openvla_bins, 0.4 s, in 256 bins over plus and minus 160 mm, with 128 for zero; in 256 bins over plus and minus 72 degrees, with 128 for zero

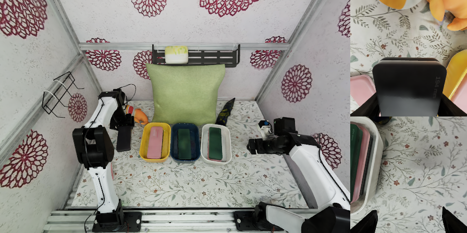R 400 149 710, -2 27 96, 100 -1 2, 85. L -283 67 830, -2 61 79, 99 -11 11, 70. Camera 793, 0 -64 -77

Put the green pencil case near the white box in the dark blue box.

129 128 128 128 128 128 254 128 129 128 128 128 128 173
